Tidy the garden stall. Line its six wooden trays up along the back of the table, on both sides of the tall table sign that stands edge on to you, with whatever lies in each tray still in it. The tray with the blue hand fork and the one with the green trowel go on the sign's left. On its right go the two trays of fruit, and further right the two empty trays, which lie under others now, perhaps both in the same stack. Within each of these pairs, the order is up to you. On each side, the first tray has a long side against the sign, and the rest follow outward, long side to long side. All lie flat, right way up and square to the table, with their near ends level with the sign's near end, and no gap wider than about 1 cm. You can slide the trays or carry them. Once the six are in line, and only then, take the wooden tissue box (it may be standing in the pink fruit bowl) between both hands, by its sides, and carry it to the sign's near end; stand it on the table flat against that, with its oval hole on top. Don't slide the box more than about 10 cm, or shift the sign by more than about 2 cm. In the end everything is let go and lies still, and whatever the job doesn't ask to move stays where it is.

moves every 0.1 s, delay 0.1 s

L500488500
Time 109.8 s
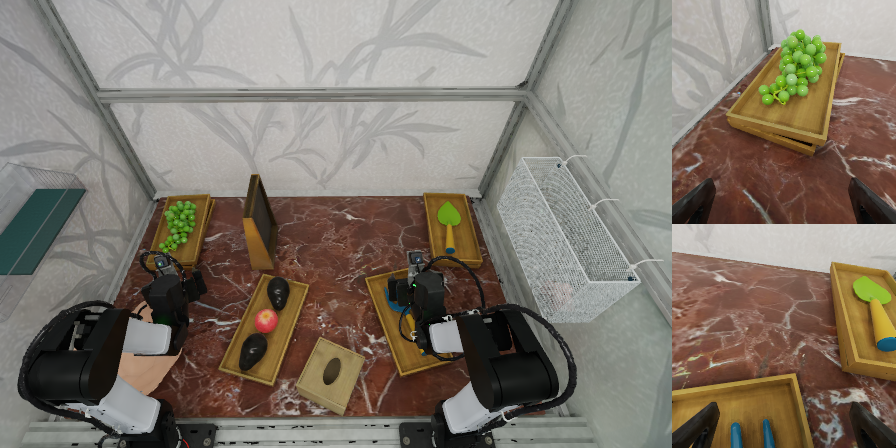C550 R551702380499543590599489506094 L394701378463536585592504539094

L500476500
L501465501499501500500
L502458504498502499500
L503468515495504498481
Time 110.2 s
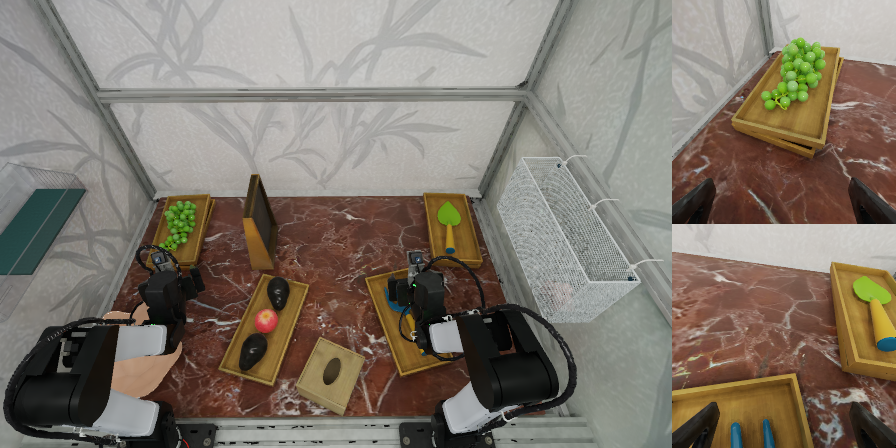C550 R551702380499543590599489506094 L394694378463536585592504538094

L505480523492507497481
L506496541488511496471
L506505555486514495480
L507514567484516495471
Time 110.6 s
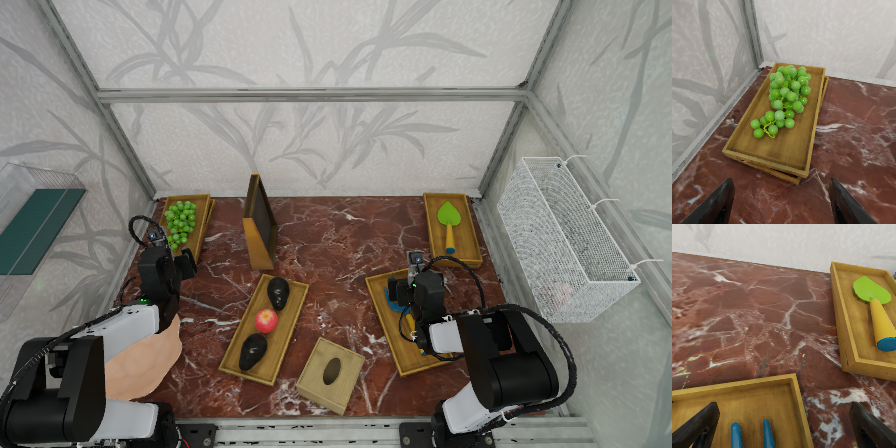C550 R551702380499543590599489506094 L395685388470541586595502533061

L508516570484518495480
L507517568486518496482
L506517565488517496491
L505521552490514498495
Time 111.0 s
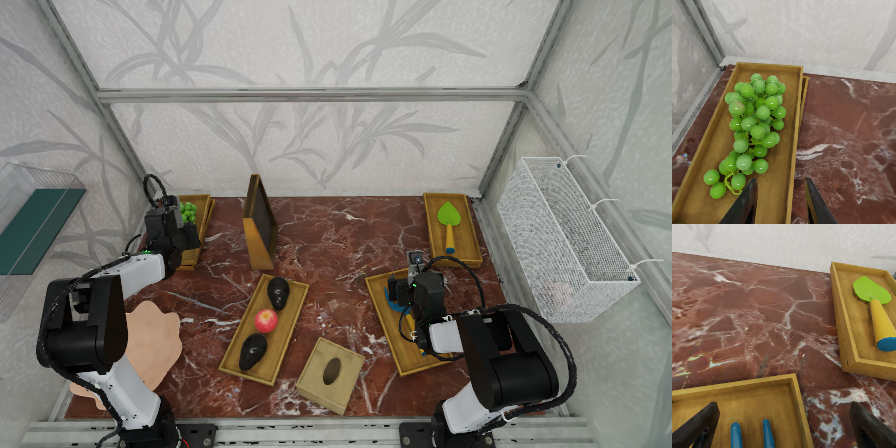C550 R551702380499543590599489506094 L396690412484554582598501518031

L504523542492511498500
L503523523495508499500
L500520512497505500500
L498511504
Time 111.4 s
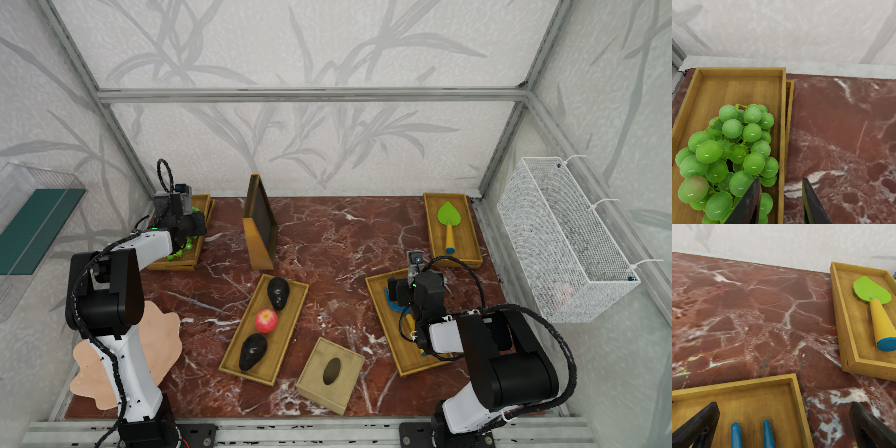C550 R551702380499543590599489506094 L398698425493561579600499509029

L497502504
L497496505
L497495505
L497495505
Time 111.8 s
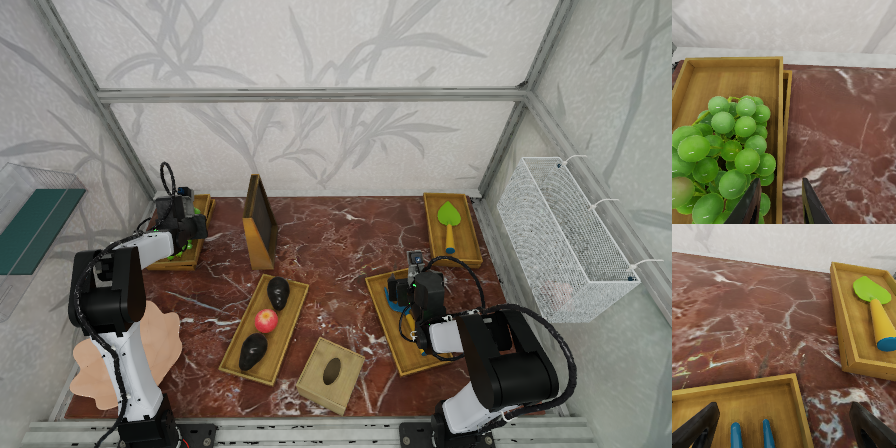C550 R551702380499543590599489506094 L398701425494563578600500508029

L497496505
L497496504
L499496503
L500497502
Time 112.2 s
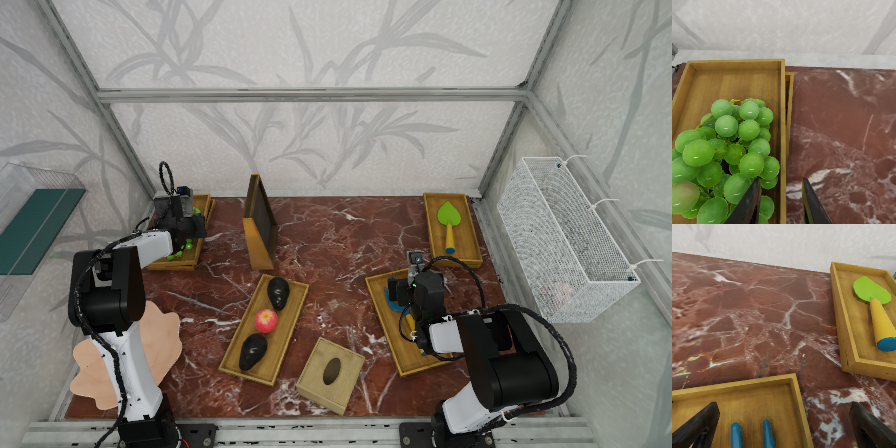C550 R551702380499543590599489506094 L397701425495562578600500507029

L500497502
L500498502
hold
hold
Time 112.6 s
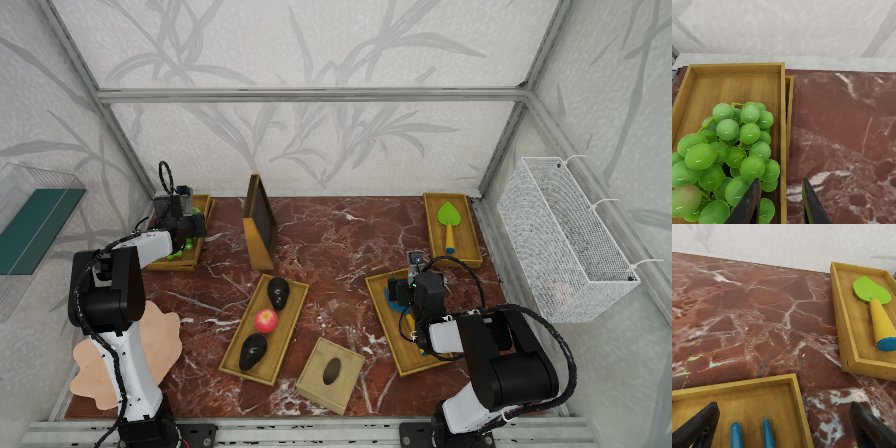C550 R551702380499543590599489506094 L397700426495561579600500507029

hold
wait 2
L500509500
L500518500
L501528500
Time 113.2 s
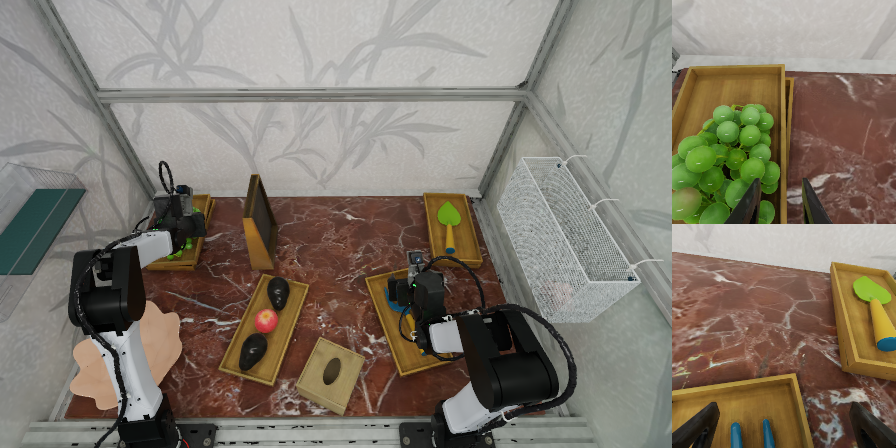C550 R551702380499543590599489506094 L397700427495560579600500507029

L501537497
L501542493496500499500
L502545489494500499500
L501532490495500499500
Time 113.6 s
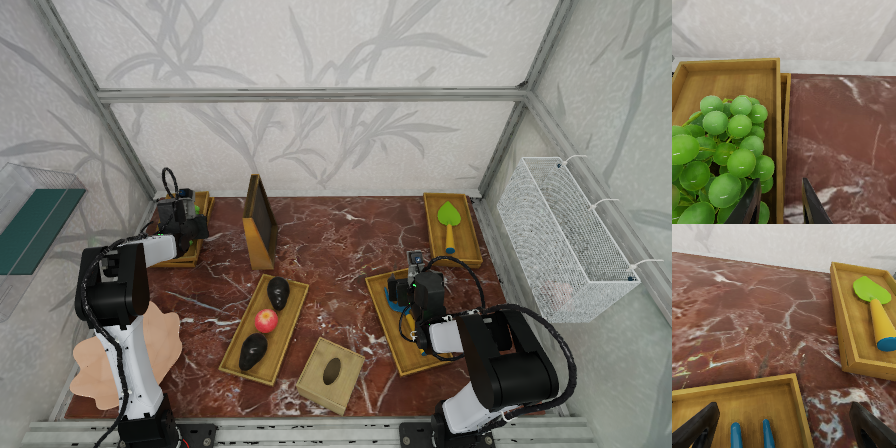C550 R551702380499543590599489506094 L397705429495557582600500506029

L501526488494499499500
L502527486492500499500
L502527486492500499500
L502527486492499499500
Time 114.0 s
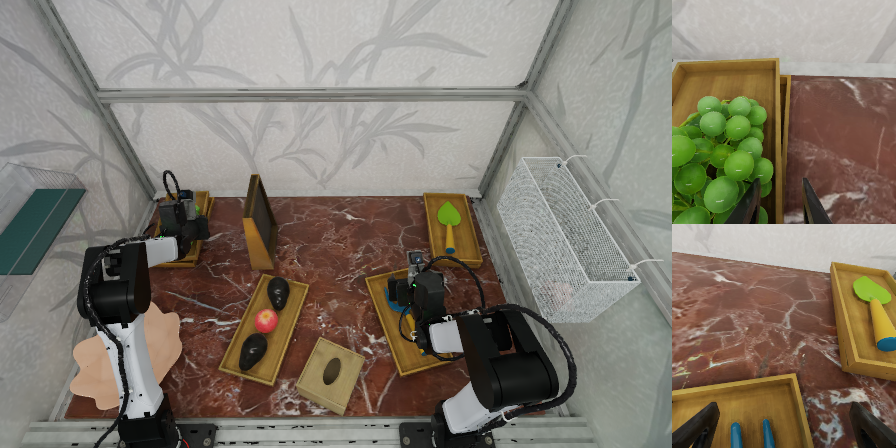C550 R551702380499543590599489506094 L397705430495556583600500506029

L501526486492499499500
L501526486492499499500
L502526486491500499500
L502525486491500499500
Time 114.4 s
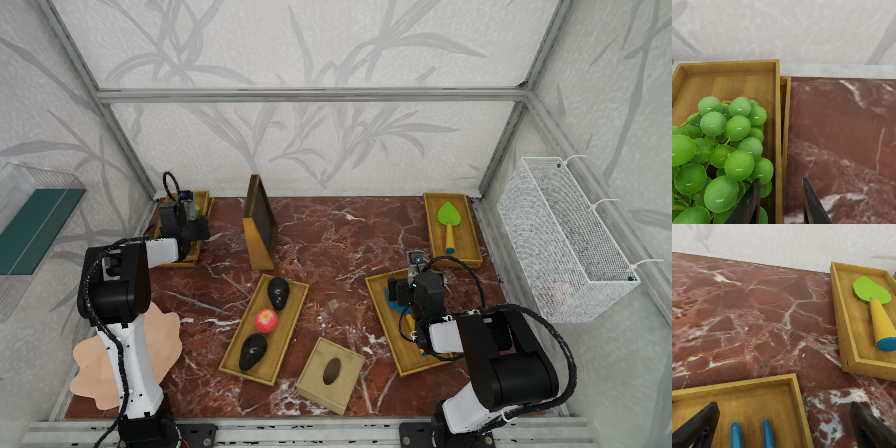C550 R551702380499543590599489506094 L397705430495554584600500506029

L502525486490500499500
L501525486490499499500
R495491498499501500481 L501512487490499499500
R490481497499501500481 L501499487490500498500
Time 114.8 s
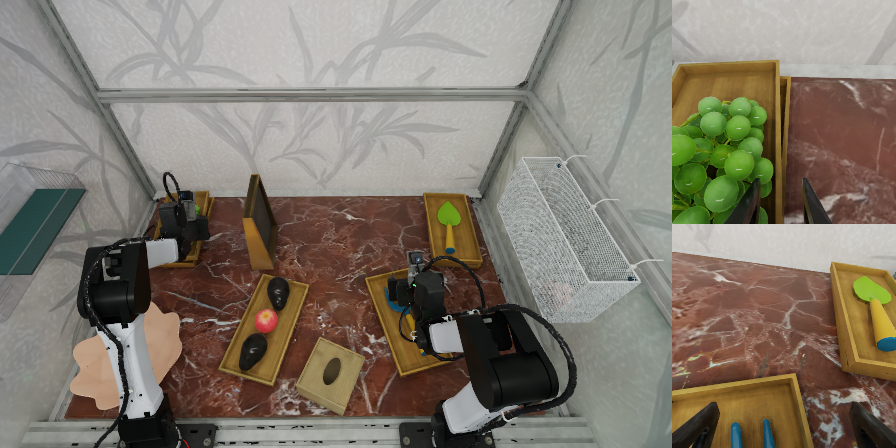C550 R551702380499543590599489506090 L397705430495554584600500506029

R476478488495507501470 L502484485489500498500
R467479481492514502480 L502469483489500498500
R452489472488518502471 L500453485492499499500
R448498467486520502481 L498436492
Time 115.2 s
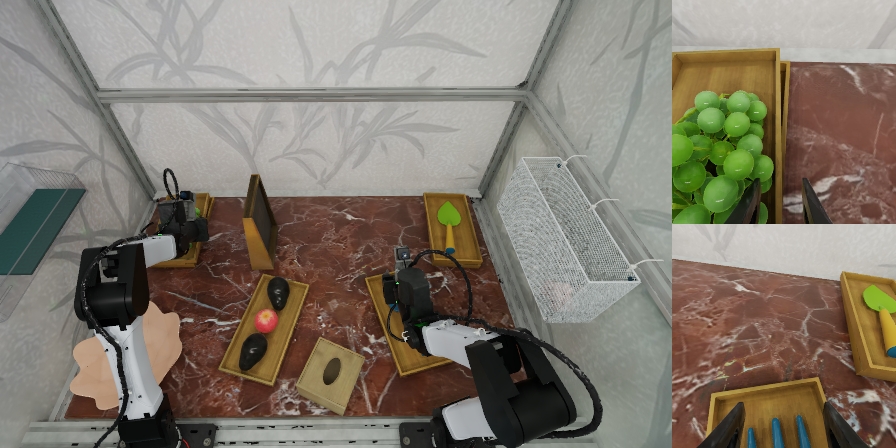C550 R538694377499545589599490506052 L397706426495563577600500506029

R447503464486521501481 L488428495505496500500
R448505464487522501490 L479422496512493501500
R450510462487522500495 L459430490515488502500
R452511460488522500500 L444442482516484503500
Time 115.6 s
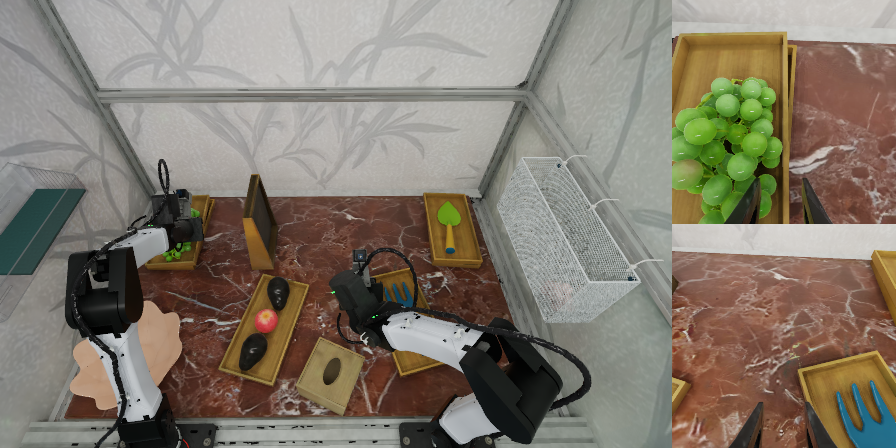C550 R511691368503556583600496499028 L395701420494571571600500509029

R454511457489521500500 L434462485514482503500
R455512456490520500500 L431472495515481504500
R457515454491519499500 L442474516516487504500
R459517454491518499500 L454479530516493504500
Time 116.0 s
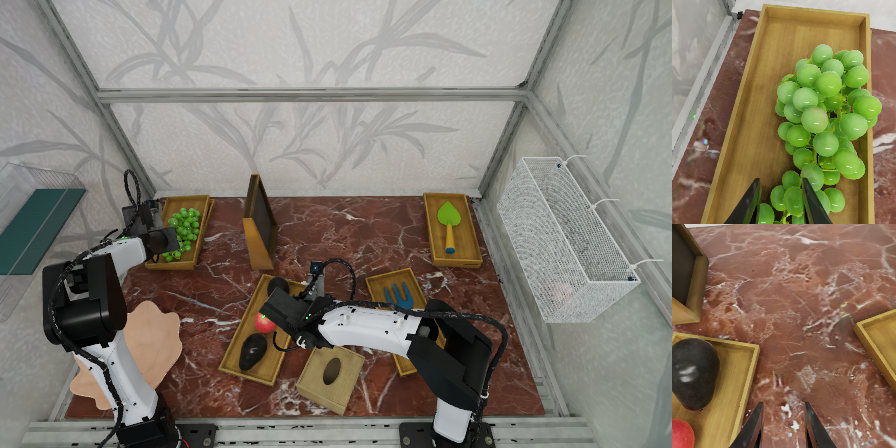C550 R486693356508566575599502488028 L376703411482572567597500525029

R469521459493515498500 L468479545513504503500
R477524465495512497500 L476470557514512503500
R493526476496509496500 L480452563516518504500
R502526485497506495500 L482445560516520505500
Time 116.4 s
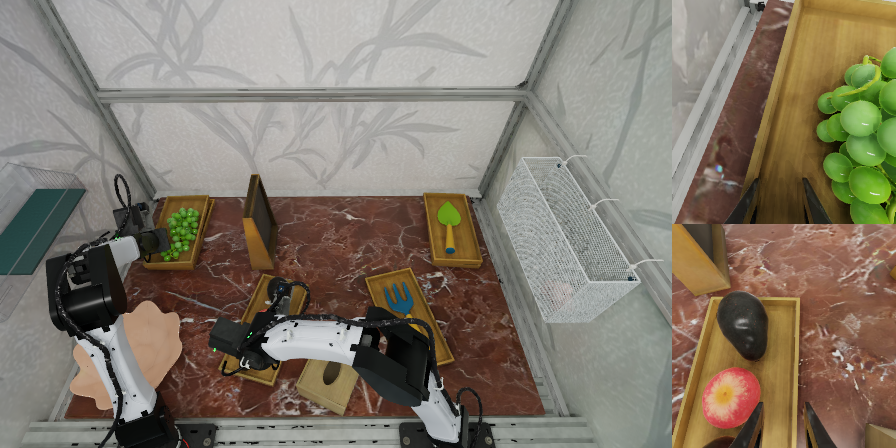C550 R468698345511570570597507478028 L367710418484572568597498525029

R510518492498505494500 L485454546514516505500
R511511495498503494500 L489468533512511505500
R510507496498502494500 L496474520510507504500
R509506496499501494500 L498471517510505504500
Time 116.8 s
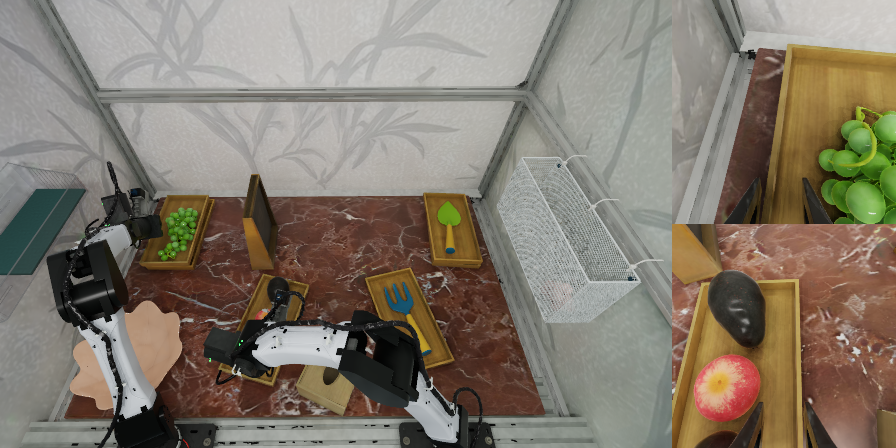C550 R467702343513571569596507474028 L363708428492569572599498513029

R509506496499501494500 L497462518511503504500
R509506496499501493500 L496459518512503504500
R508505497499500494500 L496458518512503504500
R506503498499500495500 L496458518512503504500
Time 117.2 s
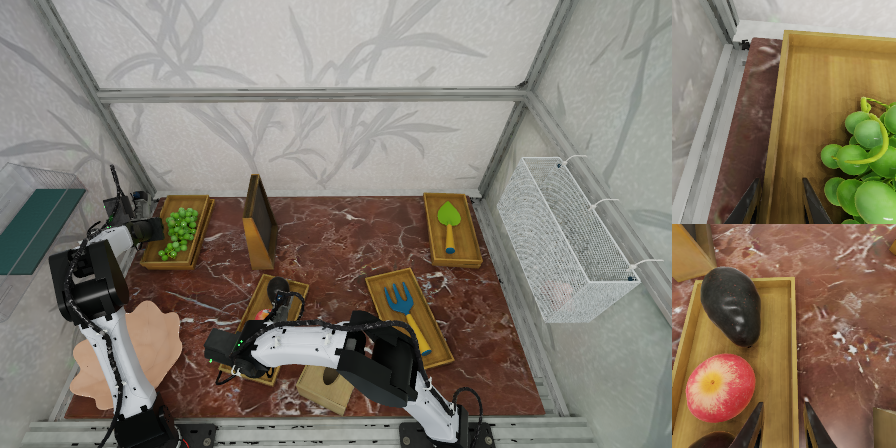C550 R468703343516572568596504473028 L363710428494569572599497511029

R504500499 L496461517511502504500
R502499499 L496468513509501504500
L497476508507500503500
L497482504505500502500
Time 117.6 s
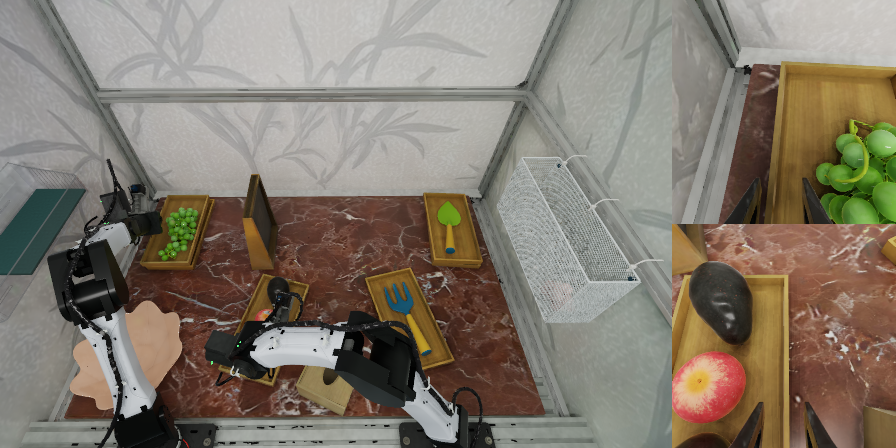C550 R470704342518572567596501473028 L363705432494565576600498509029

L498484503504500502500
L499486501503500501500
L499488501
L499492500
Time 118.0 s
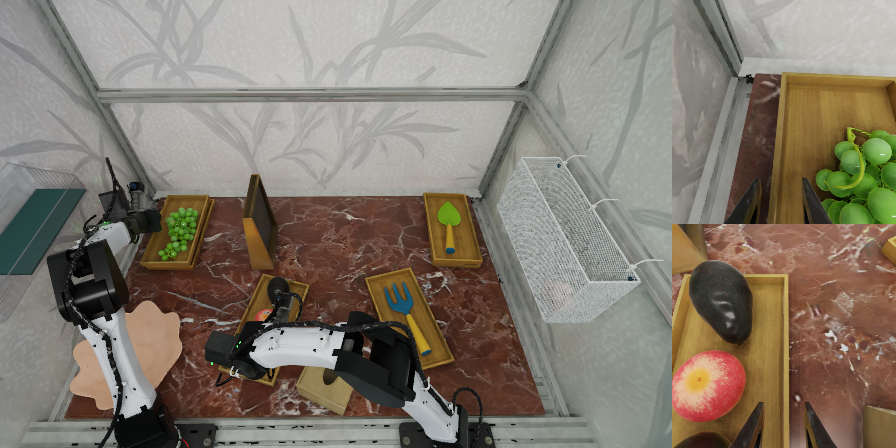C550 R470704342518572567596500473028 L362702433494562578600499509029

L499497499
L499502499
L500504499
L500504499
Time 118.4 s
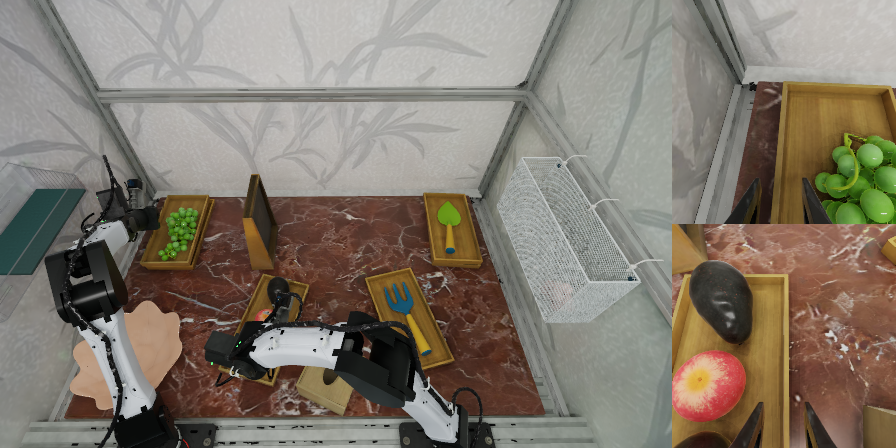C550 R470704342518572567596500473028 L362700433493561579600500509029

L500504499
L501504499
L500504499
L501504499
L501504499
L501503499
L501503499
R500508501 L501503499
R500517501 L500503499
R501526500 L501503499
R504533499 L500503499
R505530499 L500503499
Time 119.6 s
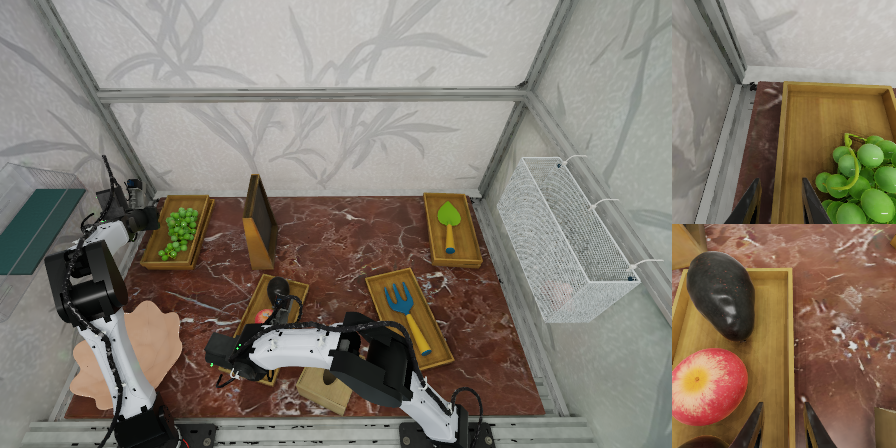C550 R469708342517572567596501473028 L362700433493561579600500509029

R504525500 L500503499
R502515500 L500503499
R502508500 L500503499
R504505500 L500503499
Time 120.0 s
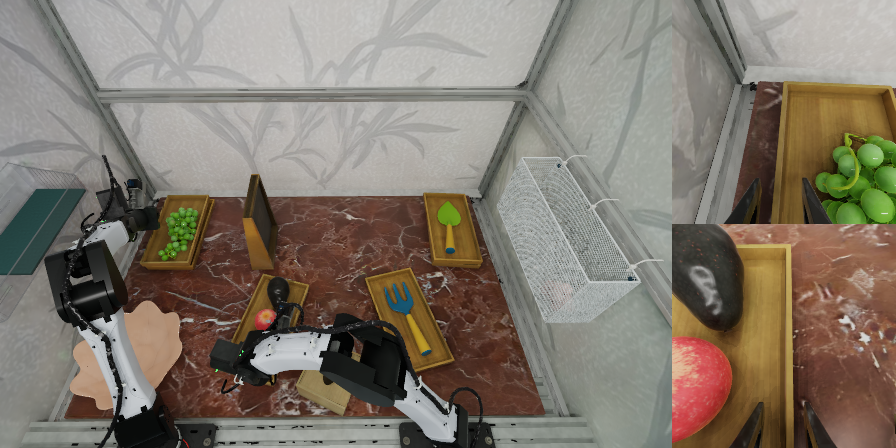C550 R469714342518572567596501473028 L362700433493561579600500509029

R505505499 L500503499
R506505499 L500502499
R506504499 L500502500
R505503499 L500502500
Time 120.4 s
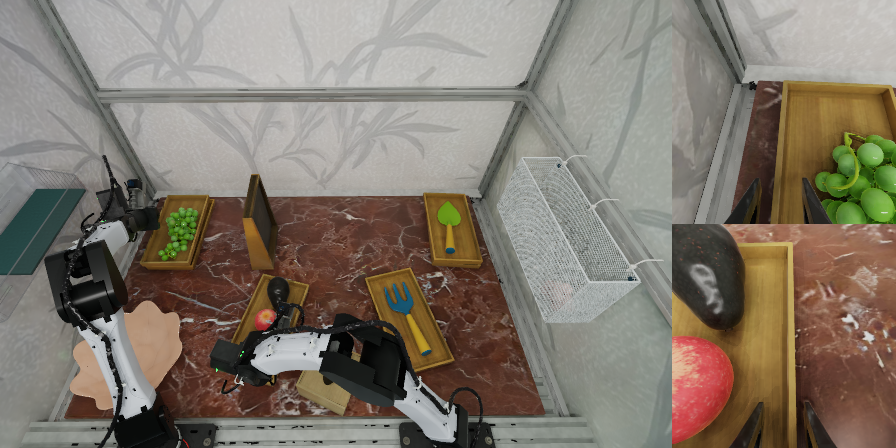C550 R469715342517572567596502473028 L362700433493561579600500509029

R503501500
hold
hold
hold
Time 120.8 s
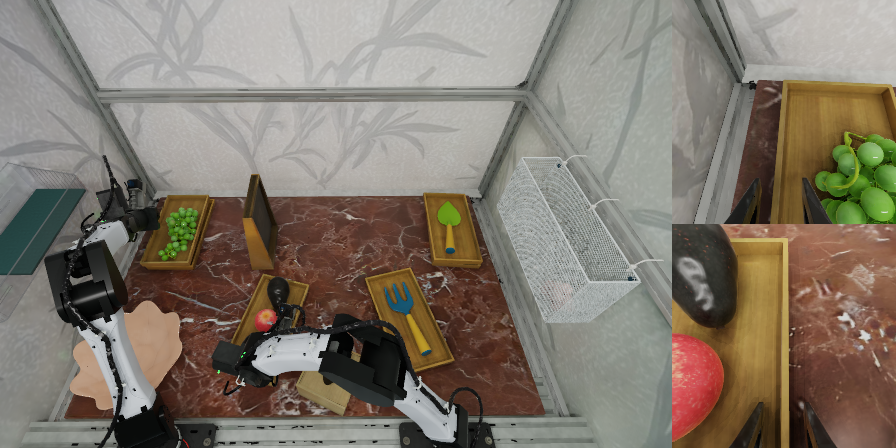C550 R470716342518572567596501473028 L362700433494561579600499509029

hold
R500499501500501500472
R500499501500501500472
R500499500500501500489
hold
